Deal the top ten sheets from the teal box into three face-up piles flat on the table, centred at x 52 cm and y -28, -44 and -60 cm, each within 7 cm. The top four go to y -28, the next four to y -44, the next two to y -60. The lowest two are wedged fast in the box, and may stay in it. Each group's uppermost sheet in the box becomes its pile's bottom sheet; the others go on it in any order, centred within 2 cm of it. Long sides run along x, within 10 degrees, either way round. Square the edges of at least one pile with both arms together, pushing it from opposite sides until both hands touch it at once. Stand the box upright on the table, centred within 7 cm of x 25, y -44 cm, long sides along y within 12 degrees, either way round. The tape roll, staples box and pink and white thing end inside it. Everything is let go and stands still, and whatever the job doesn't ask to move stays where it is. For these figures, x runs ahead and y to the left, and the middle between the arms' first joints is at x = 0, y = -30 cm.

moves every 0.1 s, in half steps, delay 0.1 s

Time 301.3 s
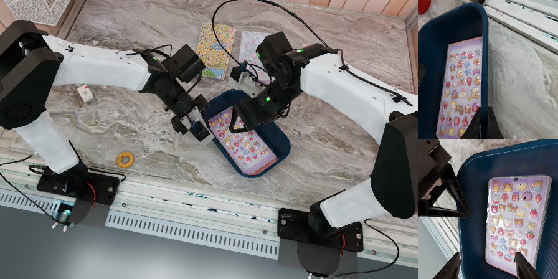C565 R522658333459591494575538555069 L506666331560571463424537446008

R533522499507500437513 L498508519507494503494
R533522501508502447516 L498508519507494503494
R532522506507506456509 L498508519507494503494
R530522506507506464505 L498508519507494503494
R524520507508506468500 L498508519507494505494
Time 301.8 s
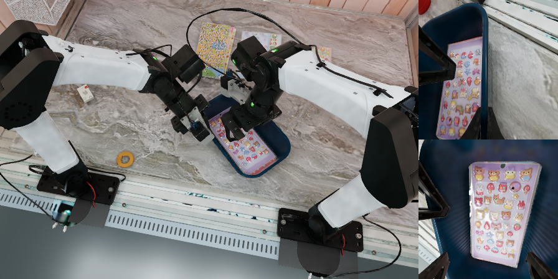C565 R524662333484599496580516558090 L506666331560571463424537446008

R518518507510504469500 L498508519507494503494
R516510507507504476500 L498508519507494503494
R514506507507506482500 L498508519507494503494
R514500507506506489500 L498508519507494503494
R512498508504504491500 L498508519507494503494
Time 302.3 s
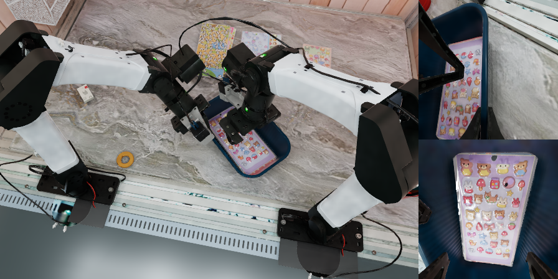C565 R525665333492600498581507558090 L506666331560571463424537446008

R509498506504504491500 L498508519507494503494
R509498506504504491500 L498508519507494503494
R509498506504504491500 L498508519507494503494
R509498504504504491500 L498508519507494503494
R509498504504504491500 L498508519507494503494
R507498503503502493500 L498508519507494503494
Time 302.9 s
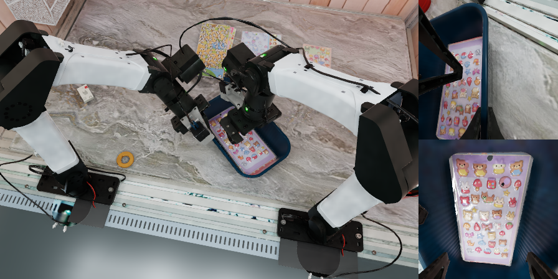C565 R526665333494600499581506558090 L506666331560571463424537446008

R505498503503502493500 L498508519507494503494
R504498501 L498508519507494503494
R504498501 L498508519507494503494
R504498501 L498508519507494503494
R504498501 L498508519507494503494
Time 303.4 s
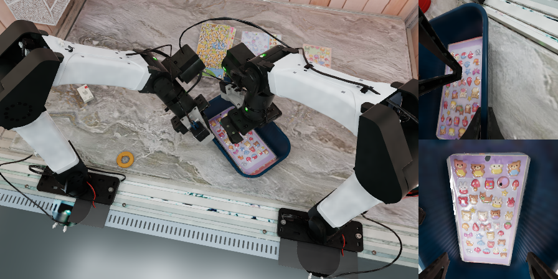C565 R526664334494600499582505558090 L506666331560571463424537446008

R504498501 L498508519507494503494
R504498501 L498508519507494503494
R504498501 L498508519507494503494
L498508519507494503494
L498508519507494503494
L498508519507494503494
L498508519507494503494
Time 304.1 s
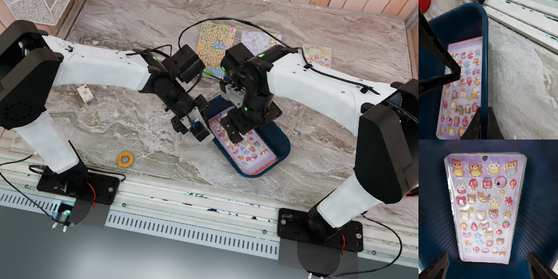C565 R526664334497600500582503557090 L506666331560571463424537446008

L498508519507494503494
L498508519507494503494
L498508519507494503494
R500524498 L498508519507494503494
R501542496498500498500 L498508519507494503494
R503548493 L498508519507494503494
R503552495495500497500 L498508519507494503494
R502544500 L498508519507494503494
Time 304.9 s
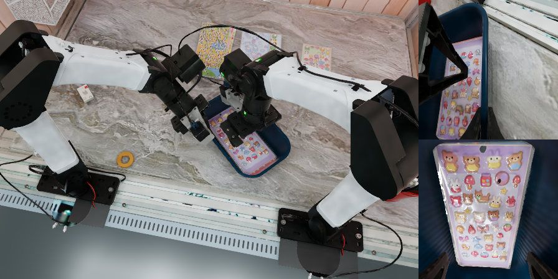C565 R527669333499600498582502557090 L506666331560571463424537446008

R500540500 L498508519507494503494
R502536498500500500500 L498508519507494503494
R502528500 L498508519507494503494
R502526498 L498508519507494503494
R502526498 L498508519507494503494
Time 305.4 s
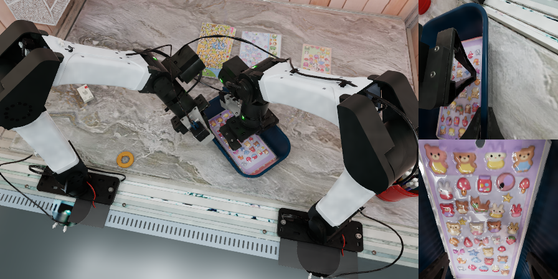C565 R527674333499600497582502557090 L506666331560571463424537446008

R503528495 L498508519507494503494
R503530493 L498508519507494503494
R503524493 L498508519507494503494
R503518493 L498508519507494503494
R503512495 L498508519507494503494
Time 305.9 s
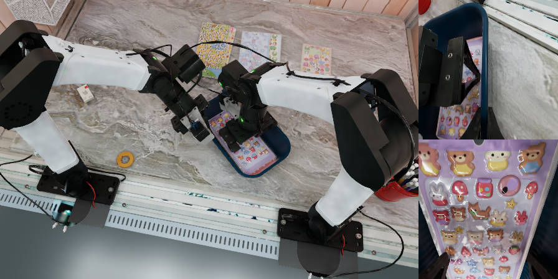C565 R527677333499600497582502557090 L506666331560571463424537446008

R503512495 L498508519507494503494
R505512495 L498508519507494503494
R505512495 L498508519507494503494
R505512495 L498508519507494503494
R505512495 L498508519507494503494
R505512495 L498508519507494503494
R505512495 L498508519507494503494
R500510490498500500500 L498508519507494503494
R493508487496500501500 L498508519507494503494
R490506484495500503495 L498508519507494503494
R485506479493500506495 L498508519507494503494
R485506479493500506500 L498508519507494503494
R485504477491500508500 L498508519507494503494
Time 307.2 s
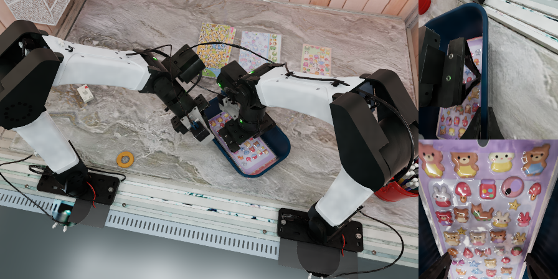C565 R526677333499600498582502557086 L506666331560571463424537446008

R480502471490498510500 L498508519507494503494
R480502471488498513500 L498508519507494503494
R480502471490498512500 L498508519507494503494
R480502471490498512500 L498508519507494503494
R480502471488498511500 L498508519507494503494
R480502471488498511500 L498508519507494503494
R480502471488498511500 L498508519507494503494
R480502471488498511500 L498508519507494503494
R480502473488498511500 L498508519507494503494
R480502473490498510500 L498508519507494503494
R475496468487498515500 L498508519507494503494
R472492465485498517500 L498508519507494503494
R472484465483498518495 L498508519507494503494
R470478465484498520495 L498508519507494503494
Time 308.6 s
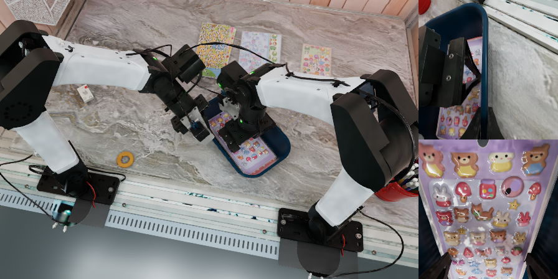C565 R526677333498600498582502557085 L506666331560571463424537446008

R473468467484498520489 L498508519507494503494
R473456469484498522491 L498508519507492505494
R474446471487498525485 L500508520507492505494
R474436473491498526489 L501508522507490503494
R470440472492496528494 L501508522507490503494
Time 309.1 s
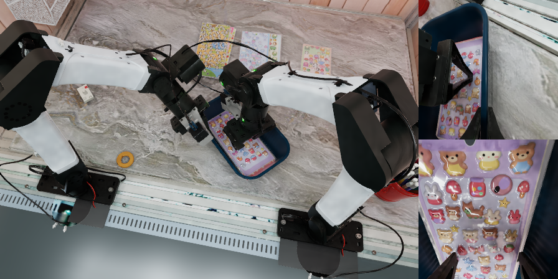C565 R527676332498600496583504555067 L505666331560571463423537447008

R474452481496496521500 L501508522507490503494
R483470489497496513500 L500508520507492503494
R488480492498496509500 L500508520507492503494
R489480496500496508500 L500508518507492503494
R489480498502496508500 L500508518507492503494
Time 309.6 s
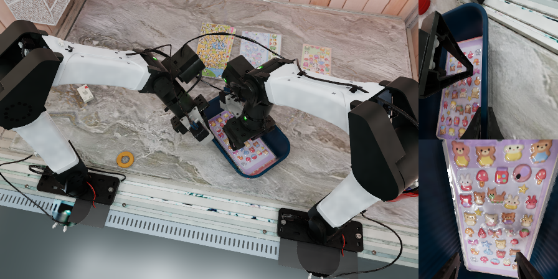C565 R524671329490599493583512555064 L505666331560571463424537446008

R492480500501496506500 L500508518507492503494
R492480500501496506500 L500508518507494503494
R492480500501496506500 L499508516507494503494
R490480500502496508500 L500508518507494503494
R490480500502496508500 L500508518507494503494
R492482500501496506500 L499508516507494503494
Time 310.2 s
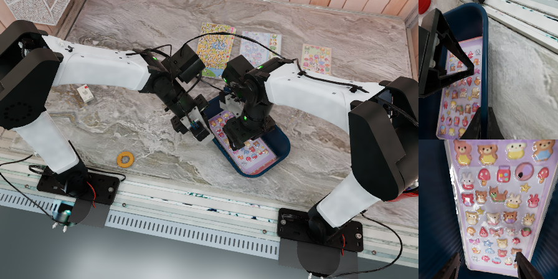C565 R524671329489599492582513555064 L506666331560571464424537446008

R492482500501496506500 L500508518507494503494
R492482502503498505500 L500508518507494503494
R492484502503498505500 L500508518507494503494
R494484499503498505500 L499508516507494503494
R494484499503498505500 L499508516507494503494
R494484501503498505500 L500508518507494503494
R494484501 L497508517507494503494
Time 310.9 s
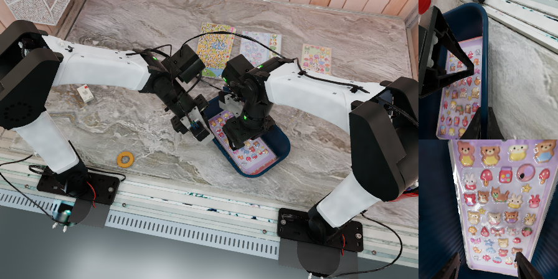C565 R524671329489599493582513555064 L506666331560571464424537446008

R494486501 L499508516507494503494
R494486501 L499508516507494503494
R494486501 L497508517507494503494
R494486501 L500508518507494503494
R494486501 L499508516507494503494
R494486501 L499508516507494503494
R496490499 L500508518507494503494
R498494498 L499508516507494503494
L499508516507494503494
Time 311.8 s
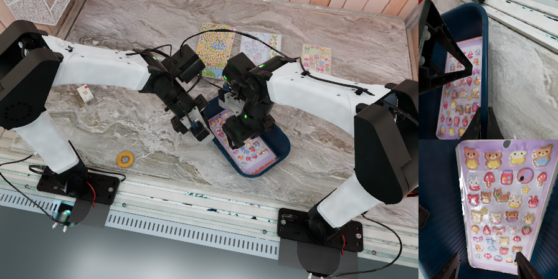C565 R523669329487599494582514556064 L506666331560571464424537446008

L499508516507494503494
L499508516507494503494
R507506513500498492519 L499508516507494503494
R514514528502498481519 L499508516507494503494
R521524532504500479518 L497508517507494503494
R528538527504500479508 L500508518507494503494
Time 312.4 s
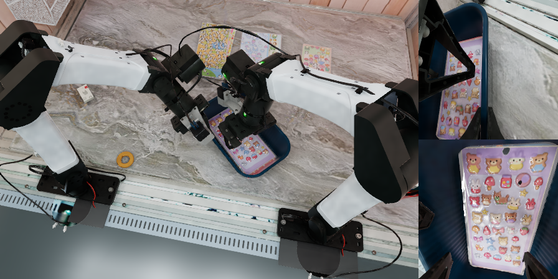C565 R523668332490599495581511557086 L506666331560571464424537446008

R527544513503500483500 L499508516507494503494
R520544508501500487500 L499508516507494503494
R517548503500502490500 L499508516507494503494
R515542503498502490500 L499508516507494503494
R515540501498502492500 L499508516507494503494
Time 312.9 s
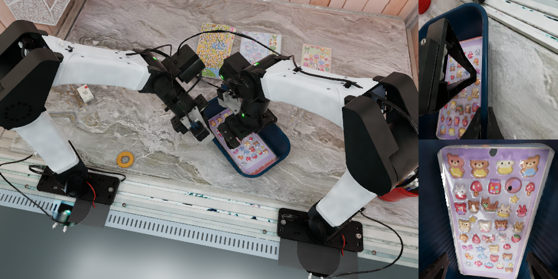C565 R525672333494600496581507558090 L506666331560571464424537446008

R513540503498502492500 L497508517507494503494
R512542500498502492500 L499508516507494503494
R512544500498502492500 L499508516507494503494
R514538499498502492500 L497508517507494503494
R515532501498502492500 L499508516507494503494
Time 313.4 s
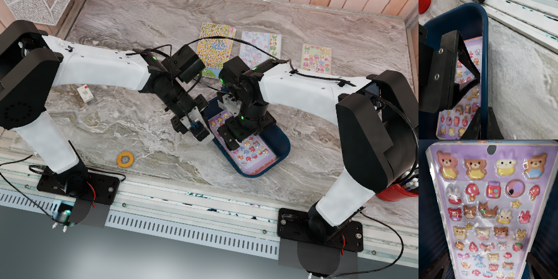C565 R525675333494600496581507558090 L506666331560571464424537446008

R515528501498502492500 L499508516507494503494
R514526499498502492500 L497508517507494503494
R514526497496502493500 L499508516507494503494
R516526497496502491500 L499508516507494503494
R516526497496502491500 L497508517507494503494
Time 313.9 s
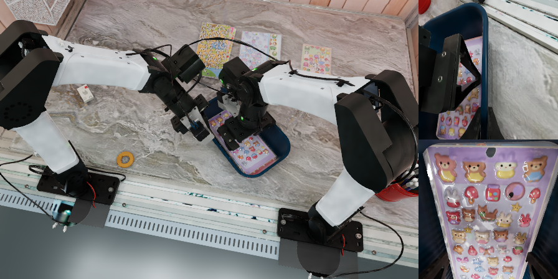C565 R525676333494600497581506558090 L506666331560571464424537446008

R516526497496502491500 L500508518507494503494
R516526497496502493500 L499508516507494503494
R516524497496502493500 L499508516507494503494
R514524497496502493500 L499508516507494503494
R513524495496502493500 L499508516507494503494
R513522495496502493500 L499508516507494503494
R513522495496502493500 L497508517507494503494
R513522495496502493500 L497508517507494503494
R513522495496502493500 L499508516507494503494
R513522495496502493500 L499508516507494503494
R518522498496502493495 L497508517507494503494
R523522501496502493495 L499508516507494503494
R523520501497502495500 L499508516507494503494
R523520503495502495500 L497508517507494503494
R526520505497502495500 L497508517507494503494
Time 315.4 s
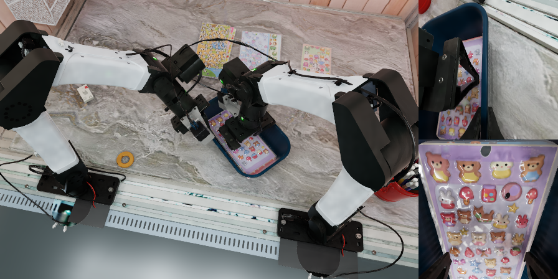C565 R526677334496600497582505558085 L506666331560571464424537446008

R519512504 L497508517507494503494
R519510504501500494500 L497508517507494503494
R519510502498500492500 L497508517507494503494
R519510502498500492500 L499508516507494503494
R519510502498500492500 L497508517507494503494
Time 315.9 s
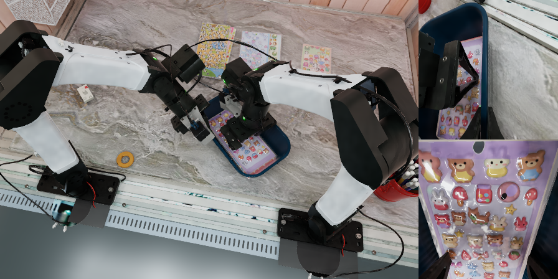C565 R526677334495600496581507558085 L506666331560571464424537446008

R517510503501502494500 L497508517507494503494
R517510505501502494500 L497508517507494503494
R517510505501502494500 L497508517507494503494
R519510502500502492500 L497508517507494503494
R519510502498502492500 L497508517507494503494
R518510500498502492500 L497508517507494503494
R519510502498502492500 L497508517507494503494
R516508497502502491500 L497508517507494503494
R515506493502502489500 L497508517507494503494
R514506489503502487500 L497508515507494503494
R517506484503502487500 L497508517507494503494
R518506480505502487500 L497508517507494503494
R520506478503502487500 L497508517507494503494
R520506478500502490500 L497508517507494503494
R520508479496502491500 L497508517507494503494
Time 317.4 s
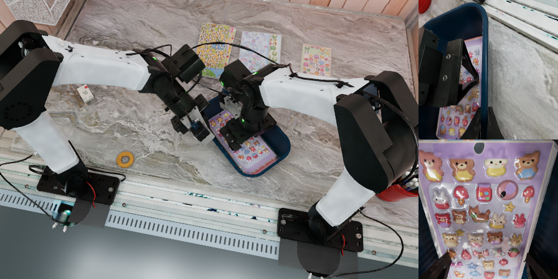C565 R526677334496600501582502558085 L506666331560571464424537446008

R520508478494500491500 L497508517507494503494
R520508478494500491500 L497508515507494503494
R520508479494500491500 L497508517507494503494
R520508479494500491500 L497508517507494503494
R520508478494500491500 L497508517507494503494
R520508478494500491500 L497508517507494503494
R521508473494500491500 L497508517507494503494
R524508468494500489500 L497508515507494503494
R527508464494500489500 L497508517507494503494
R528508459492500489500 L497508517507494503494
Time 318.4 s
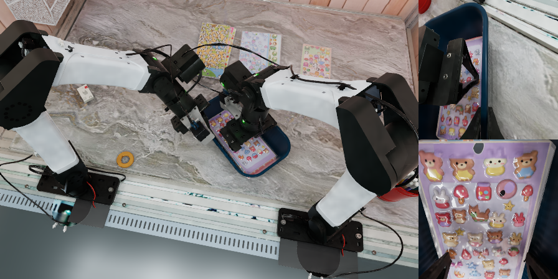C565 R526677334496600503582502557085 L506666331560571464424537446008

R532508455492500489500 L497508517507494503494
R532508457489500488500 L497508517507494503494
R529508461489500488500 L497508517507494503494
R526508468489500488500 L497508515507494503494
R524506468490500490500 L497508517507494503494
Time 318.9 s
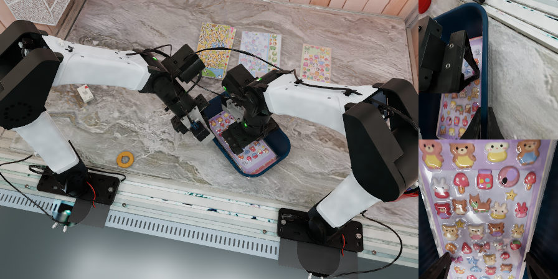C565 R527677332496600503582502557085 L506666331560571464424537446008

R524508468490500490500 L497508517507494503494
R524506468490500490500 L497508517507494503494
R524506468490500490500 L497508515507494503494
R524506468490500490500 L497508517507494503494
R524506468490500490500 L497508517507494503494
R514506470488498492500 L497508517507494503494
R507506472487498495500 L497508517507494503494
R501506473485500497500 L497508517507494503494
R496504470484498499500 L497508517507494503494
R492504469482498502500 L497508517507494503494
R487502468482498504500 L497508517507494503494
R486500472481498508500 L497508517507494503494
R484498473478498513500 L497508517507494503494
R485496477475498517493 L497508517507494503494
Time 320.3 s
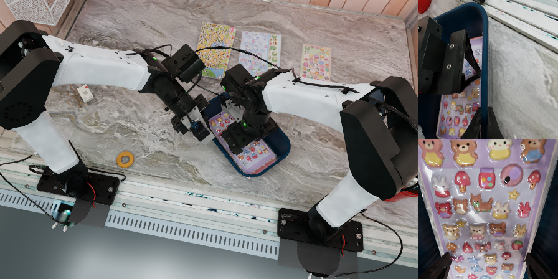C565 R527677332496600501582503557085 L506666331560571464424537446008

R485494477474498522493 L497508515507494503494
R480494473478498521500 L497508517507494503494
R478494474481496518500 L497508517507494503494
R479492476484496513500 L497508517507494503494
R479492476486498513500 L497508517507494503494
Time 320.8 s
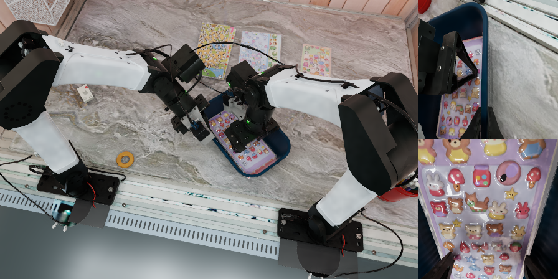C565 R528677332493600495582509556079 L506666331560571464424537446008

R479492476486498513500 L497508515507494503494
R479492476486498513500 L497508517507494503494
R479492476486498513500 L497508517507494503494
R479492476486498513500 L497508517507494503494
R479492476486498513500 L497508517507494503494
R479492478486498513500 L497508515507494503494
R479492478486498513500 L497508515507494503494
R481490479486500513500 L497508517507494503494
R482486481488500513500 L497508517507494503494
R484484481488500511500 L497508517507494503494
